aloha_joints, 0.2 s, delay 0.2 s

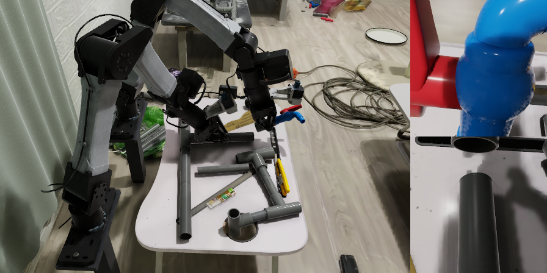R joints 61 116 57 1 40 45, 303 116 19, 76 5 -65, 6 -100 0, 27. L joints -12 110 77 -37 -5 -15, 424 125 64, 34 2 -94, 6 -100 0, 33. Camera 275 -654 653, -3 77 -64, 100 4 0
[-0.208, 1.927, 1.346, -0.654, -0.085, -0.264, 0.35, 1.060, 2.018, 1.003, 0.017, 0.700, 0.784, 0.29]

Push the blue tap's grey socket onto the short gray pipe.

[-0.208, 1.929, 1.346, -0.642, -0.090, -0.258, 0.00, 1.091, 2.012, 0.943, 0.117, 0.784, 0.756, 0.00]
